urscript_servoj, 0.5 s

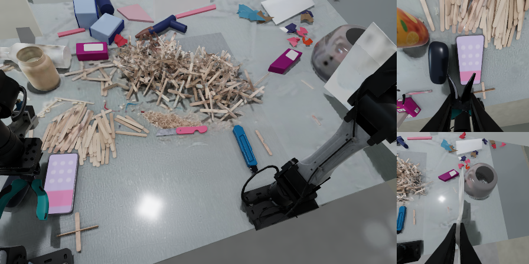R joints -77 94 111 -87 -33 -69, 164 -611 319, 60 -15 -79, -8 -99 13, 9. L joints -15 77 56 -70 0 0, 200 254 118, -1 0 -100, -27 -96 0, 31. Camera -119 37 703, 46 -25 -85, -32 -94 11
servoj([-1.3419, 1.6489, 1.9311, -1.5135, -0.5764, -1.2072]) # right
rq_move(232) # right
servoj([-0.2680, 1.3456, 0.9742, -1.2151, 0.0050, 0.0051]) # left
rq_move(173) # left

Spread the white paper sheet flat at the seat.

servoj([-1.1584, 1.5016, 1.8548, -1.5217, -0.5547, -1.1886]) # right
rq_move(255) # right
rq_move(213) # left
